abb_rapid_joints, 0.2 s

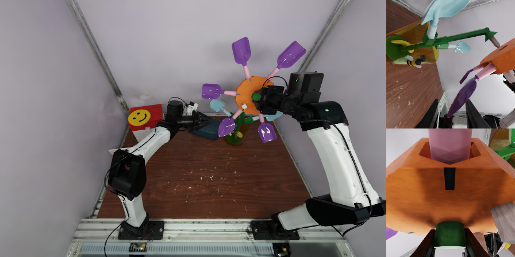R joints 11 90 117 -52 -6 101, 423 -201 440, 85 28 -44, -48 10 -87, 32. L joints -21 109 89 0 55 -61, 433 -10 282, 20 -96 -18, -16 -22 96, 36. Camera -49 63 800, 64 1 -77, 0 -100 -1
T_ROB_R: MoveAbsJ [11.3,90.4,117.5,-52.0,-6.1,100.5], vmax, fine, tool0;
T_ROB_R: g_MoveTo 31.9;
T_ROB_L: MoveAbsJ [-20.7,108.7,89.1,0.1,55.3,-61.3], vmax, fine, tool0;
T_ROB_L: g_MoveTo 36.2;

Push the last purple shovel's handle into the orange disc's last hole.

T_ROB_R: MoveAbsJ [10.9,91.3,115.8,-50.0,-5.7,100.5], vmax, fine, tool0;
T_ROB_R: g_MoveTo 0.0;
T_ROB_L: g_MoveTo 36.9;
